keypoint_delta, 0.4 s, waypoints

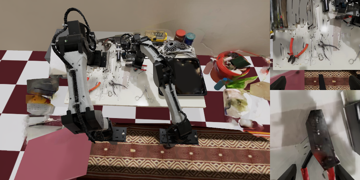R -4 833 632, -20 98 4, 24 0 97, 59. L -201 551 446, 2 90 44, 100 0 -5, 94. Camera 846, -1 88 47, 100 2 0

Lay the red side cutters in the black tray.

R501499499509500540489500459 L500500500
